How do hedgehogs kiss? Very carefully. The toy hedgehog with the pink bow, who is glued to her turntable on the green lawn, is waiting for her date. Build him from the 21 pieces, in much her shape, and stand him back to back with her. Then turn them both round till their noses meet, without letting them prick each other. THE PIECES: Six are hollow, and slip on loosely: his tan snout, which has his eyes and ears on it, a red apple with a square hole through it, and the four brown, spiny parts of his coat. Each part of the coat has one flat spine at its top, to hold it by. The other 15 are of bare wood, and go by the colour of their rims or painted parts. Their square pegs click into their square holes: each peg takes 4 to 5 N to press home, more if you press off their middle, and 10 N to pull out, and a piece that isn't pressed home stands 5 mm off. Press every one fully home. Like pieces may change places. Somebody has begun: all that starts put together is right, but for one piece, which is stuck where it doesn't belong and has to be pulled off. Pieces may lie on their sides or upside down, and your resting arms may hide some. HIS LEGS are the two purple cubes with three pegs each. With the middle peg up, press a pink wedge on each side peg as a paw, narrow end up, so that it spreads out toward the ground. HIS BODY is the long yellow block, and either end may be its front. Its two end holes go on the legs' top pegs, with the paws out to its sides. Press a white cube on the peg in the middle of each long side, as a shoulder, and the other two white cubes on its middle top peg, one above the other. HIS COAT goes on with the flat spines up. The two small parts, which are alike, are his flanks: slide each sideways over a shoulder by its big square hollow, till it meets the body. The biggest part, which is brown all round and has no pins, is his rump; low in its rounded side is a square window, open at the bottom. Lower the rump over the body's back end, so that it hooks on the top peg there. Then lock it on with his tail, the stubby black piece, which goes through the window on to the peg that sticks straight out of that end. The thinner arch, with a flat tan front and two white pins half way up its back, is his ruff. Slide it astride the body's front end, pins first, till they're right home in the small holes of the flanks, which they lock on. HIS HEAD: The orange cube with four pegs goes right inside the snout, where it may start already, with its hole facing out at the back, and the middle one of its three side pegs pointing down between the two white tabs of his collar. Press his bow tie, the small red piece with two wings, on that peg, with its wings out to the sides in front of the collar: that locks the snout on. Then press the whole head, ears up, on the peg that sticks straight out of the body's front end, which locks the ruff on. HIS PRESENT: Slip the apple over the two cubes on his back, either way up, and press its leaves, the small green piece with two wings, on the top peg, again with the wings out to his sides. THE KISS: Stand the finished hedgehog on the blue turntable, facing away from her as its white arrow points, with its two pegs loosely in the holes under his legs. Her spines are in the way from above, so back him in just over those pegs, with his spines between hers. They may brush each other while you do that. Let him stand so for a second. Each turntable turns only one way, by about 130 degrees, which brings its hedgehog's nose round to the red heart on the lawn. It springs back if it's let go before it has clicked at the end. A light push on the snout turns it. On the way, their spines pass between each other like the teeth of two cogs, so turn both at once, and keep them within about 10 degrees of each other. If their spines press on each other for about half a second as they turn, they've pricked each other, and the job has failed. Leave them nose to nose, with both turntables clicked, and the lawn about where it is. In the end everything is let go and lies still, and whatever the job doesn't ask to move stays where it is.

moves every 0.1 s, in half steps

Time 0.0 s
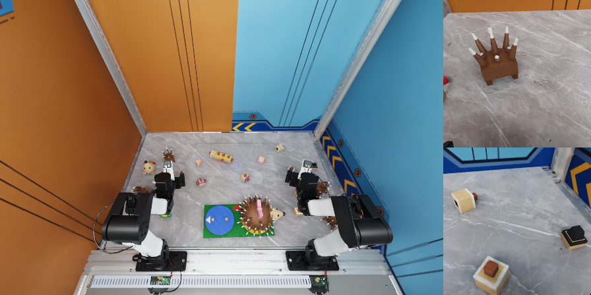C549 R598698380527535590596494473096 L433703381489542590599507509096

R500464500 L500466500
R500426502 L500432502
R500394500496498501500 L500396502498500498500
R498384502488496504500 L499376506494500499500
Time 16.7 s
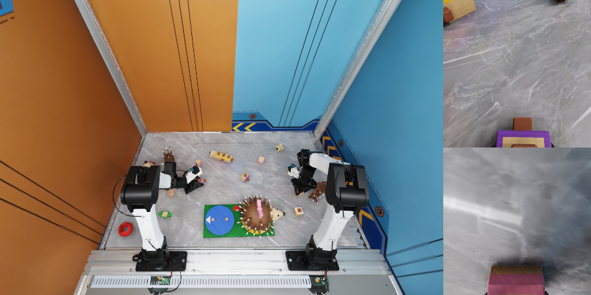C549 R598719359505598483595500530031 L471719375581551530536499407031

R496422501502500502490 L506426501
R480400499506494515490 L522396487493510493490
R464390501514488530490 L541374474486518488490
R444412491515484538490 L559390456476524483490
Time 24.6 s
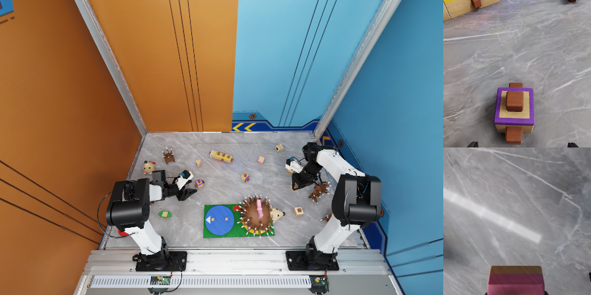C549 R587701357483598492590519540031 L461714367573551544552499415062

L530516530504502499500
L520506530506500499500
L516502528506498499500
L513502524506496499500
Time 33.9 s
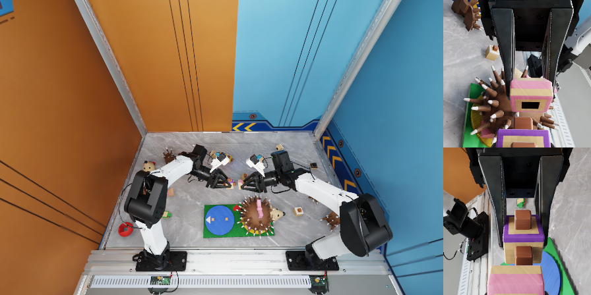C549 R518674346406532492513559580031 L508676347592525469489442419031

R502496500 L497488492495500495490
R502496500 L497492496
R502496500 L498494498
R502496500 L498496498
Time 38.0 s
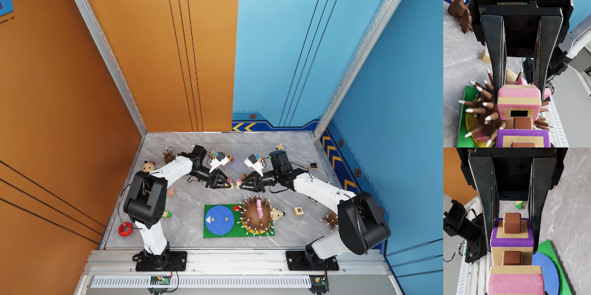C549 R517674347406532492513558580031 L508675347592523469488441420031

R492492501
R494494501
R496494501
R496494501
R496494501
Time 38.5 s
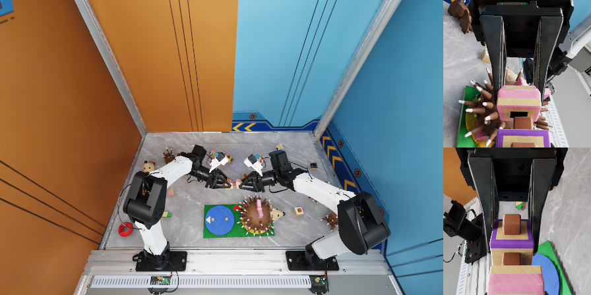C549 R516674347406532492513558580031 L508675347592523469488441420031

R496494501
R496494501
R496494501
R498496500
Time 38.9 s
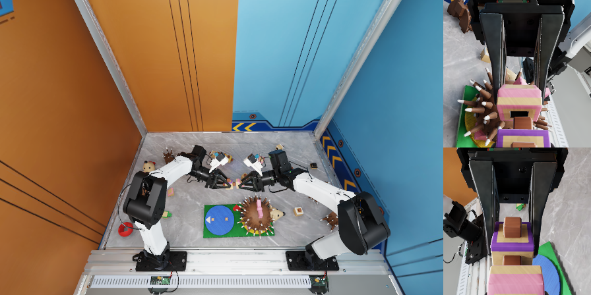C549 R516674347406532492513558580031 L507675347592523469488441420031

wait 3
R498498498
R495498497
R489500495
R485500496
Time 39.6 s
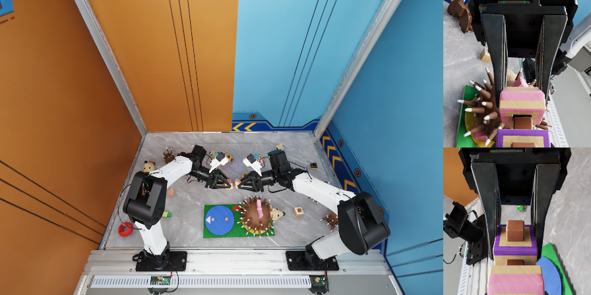C549 R515673347406532492513558580031 L507675347592523469488441420031

R490502497
R494502499
hold
hold
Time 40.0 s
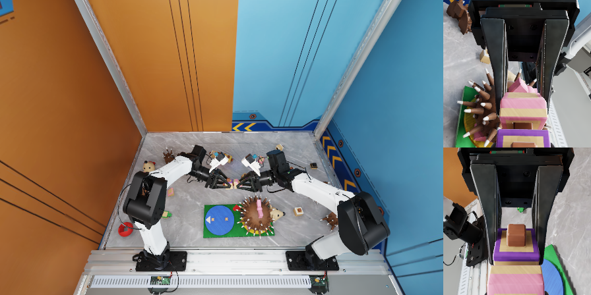C549 R514673346406532492513559580031 L507674347592522469487441420031

hold
hold
hold
hold
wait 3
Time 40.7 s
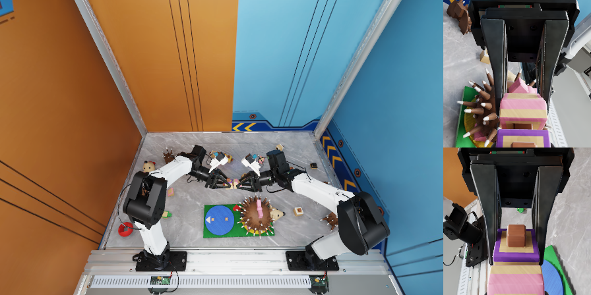C549 R514673347406532492513558580031 L507674347592522469488441420031

hold
hold
hold
R487504496498498500490 L510492497503504495490
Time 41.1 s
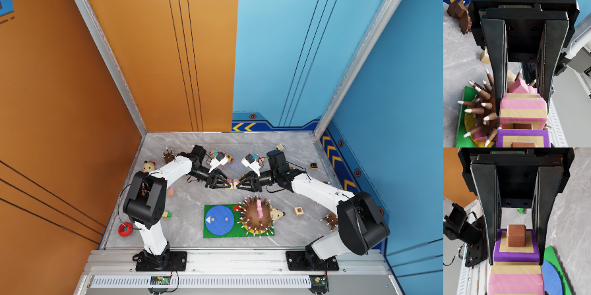C549 R514673347405532492513558581031 L507674347592522469488441420031

R475504491500496500490 L517480494507508489490
R470504488500494500490 L521474493508508487490
R470504486500492500490 L525468491508510483490
R476502487502492502490 L525466491508510483490
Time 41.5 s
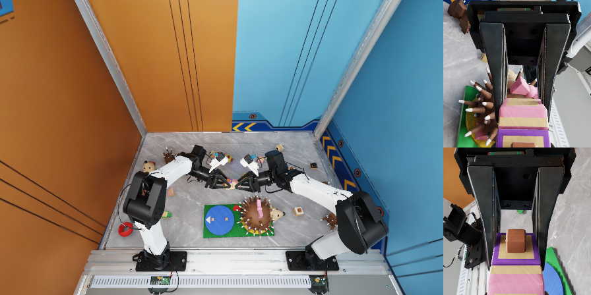C549 R512674347406532492513558580031 L507675347592523469488442420031

R476500487502492502490 L523466493508510483490
R476500487502492502490 L523466491508510483490
R476500487502492502490 L525466491508510483490
R485498492502496502490 L518474496504506487490
R493496495500498500490 L512480498503504490490
R498496498 L508486501501504494490
R502496500 L506490501501502496490
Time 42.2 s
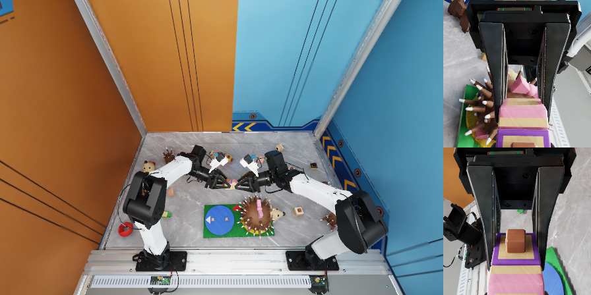C549 R512674346406532492513558580031 L507675347592524469488442420031

R506496501500500500490 L503496504500500498490
R510494503 L499500506498498500490
R510496503498502500490 L499502506
R504496499 L501500504
R500496498500500500490 L504498501498500498490
R500496498 L504498501
R500496498 L502498502
hold
hold
R502496502
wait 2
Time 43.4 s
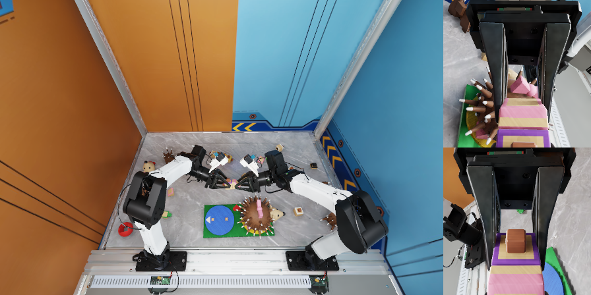C549 R512674347406532492513558580031 L507675347592524469488442420031

hold
hold
hold
hold
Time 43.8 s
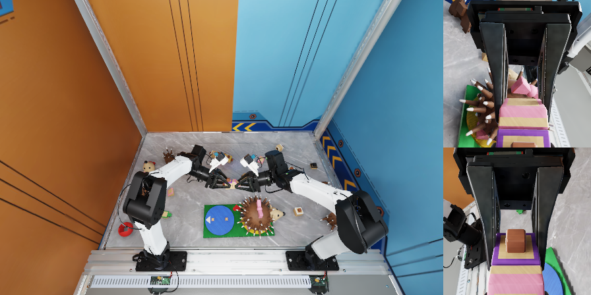C549 R512674347405532492513558580031 L507675347592524469488441420031

hold
hold
L500498500500502498526
L500500500500502498526
L500498500500502498522
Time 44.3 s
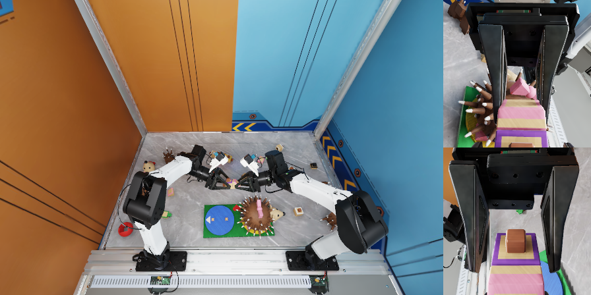C549 R512674347406532492513558580031 L507674347592523469488441420056

hold
hold
hold
L478498513500498502500
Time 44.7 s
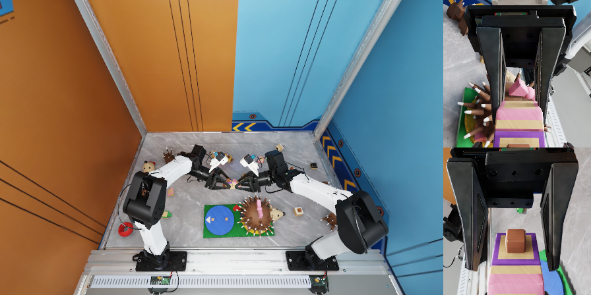C549 R512674347406532492513559580031 L507674347592522469487442420056

L453494525
L431492529496496503500
L418492523493496505500
L415506510493496509500
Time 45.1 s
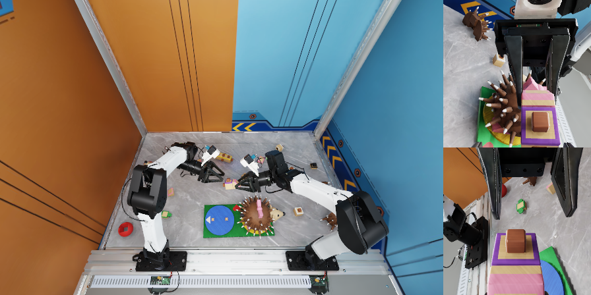C549 R512674347406532492513559580031 L498671355594522474490444418056

L414514504496496515500
L418526503500498518500
L416538503507498521500
L416546503513498524500
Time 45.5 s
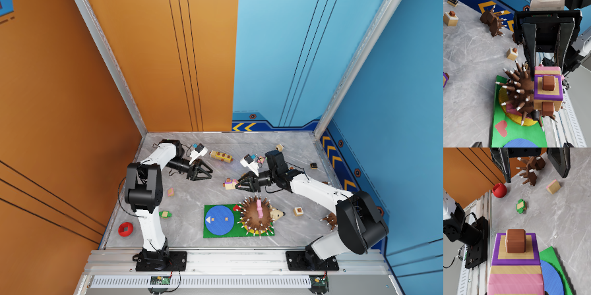C549 R512674347406532492513559580031 L487672358595525480497446416056

L419550501515498524500
L417554499516500526500
L415558495518500528500
L419556495520500528500
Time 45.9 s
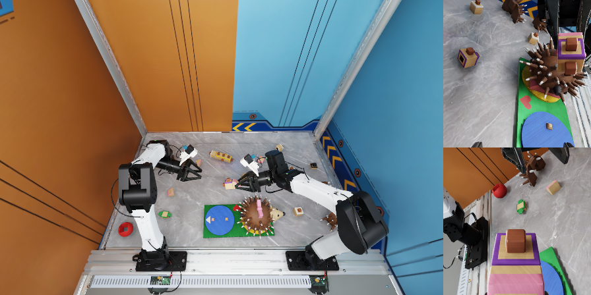C549 R512674347406532492513558580031 L473679362593536489506456410056

L414558493518500530500
L414552493520500532500
L414548491520500532500
L410546488520500532500
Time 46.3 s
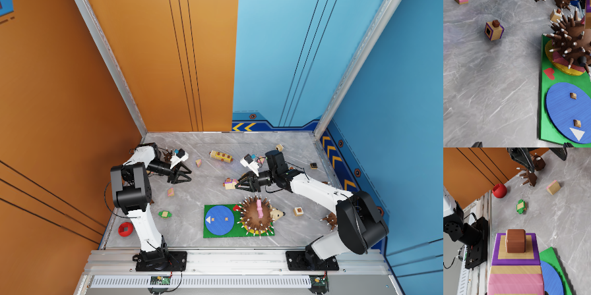C549 R512674347406532492513558580031 L460686364588547497515466407056

L409542486520500532500
L411540484518500532500
L410540478516500532505
L410540476514502532506
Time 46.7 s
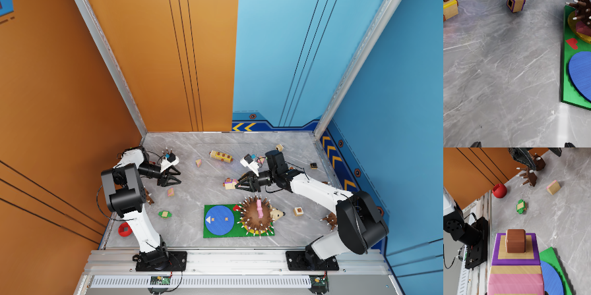C549 R512674347406532492513558580031 L448691365583555505521476405058

L412538474512502533500
L411538470511502535500
L413540465509502535500
L416536463509502533500
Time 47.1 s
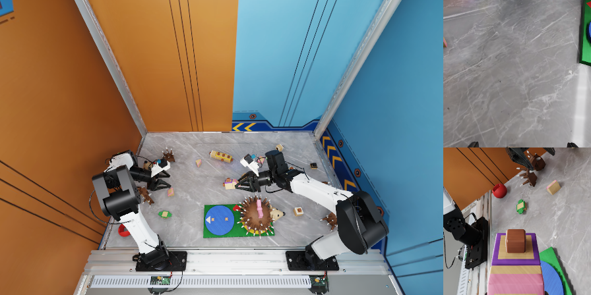C549 R512674347406532492513558580031 L433697363574566513527488405061

L439528468505504525500
L456532470505508525500
L468534472507510523500
L470536472507510523500
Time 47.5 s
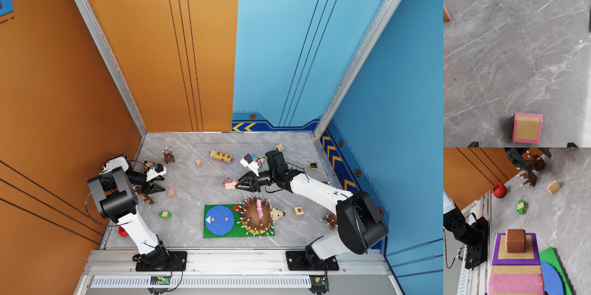C549 R512674347406532492513558580031 L427702361569571515526495404061

L468532474507508521500
L475520479504508518500
L487516482502506514500
L498514484499506510500
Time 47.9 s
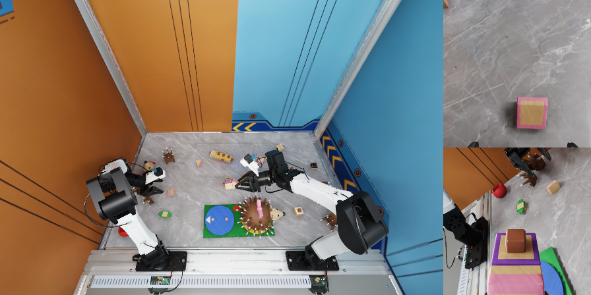C549 R512674347406532492513558580031 L424705361565574517524501403061

L506516481497504508500
L508516483495504509500
L510516483495504507500
L510514486495504507500
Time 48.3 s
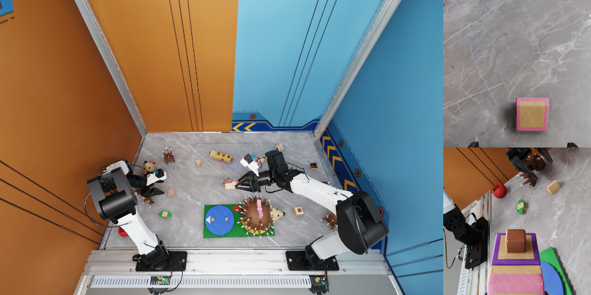C549 R512674347406532492513558580031 L425707361565574518523503403061

L508510485495502507500
L506508483493500507500
L504506481493500505500
L502502482493500505500
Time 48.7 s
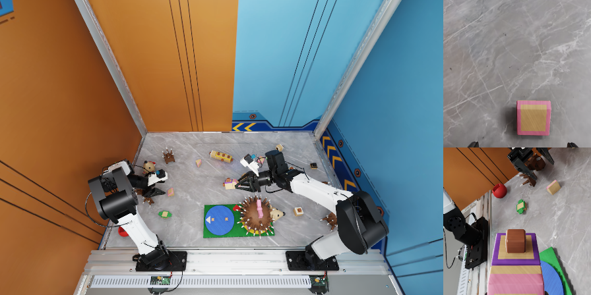C549 R512674347406532492513558580031 L425708361565574518523504403061

L502502482493500505500
L502500482491500505500
L501500480491500505500
L501500480491500505500
L501500480491500505500
L501500480491500505500
L501500480491500505500
L504500481492500503500
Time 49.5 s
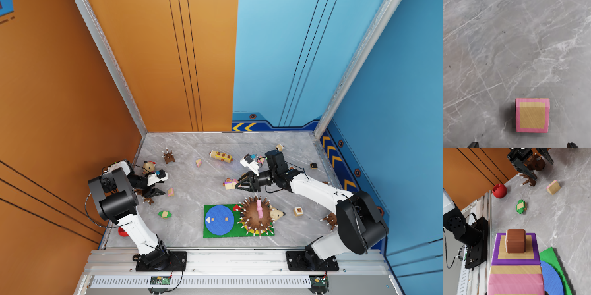C549 R512674347406532492513558580031 L425708360563576517523503403061

L504502483492500501500
L503502490
L503502492
L503502494
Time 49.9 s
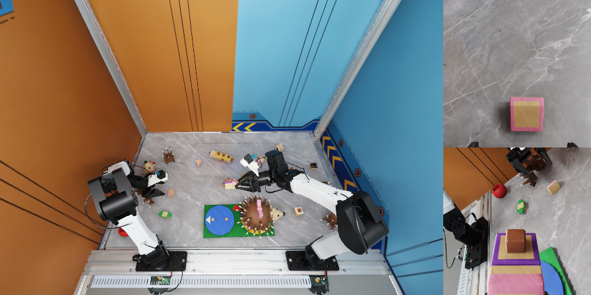C549 R512674347406532492513558580031 L425708359563576516523502403061

L503502494
L503502494
L503502494
L503502494
L503502494
L503502495
L501500496
hold
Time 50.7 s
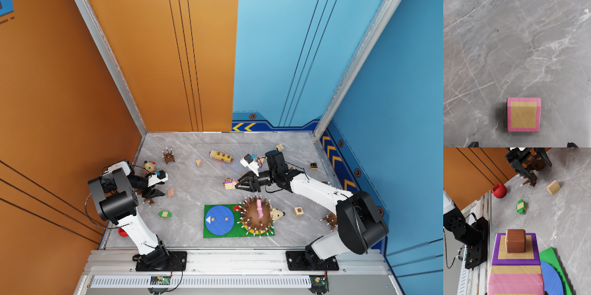C549 R512674347406532492513558580031 L425708359563576515523501403061

hold
hold
hold
L517518504
L527530506
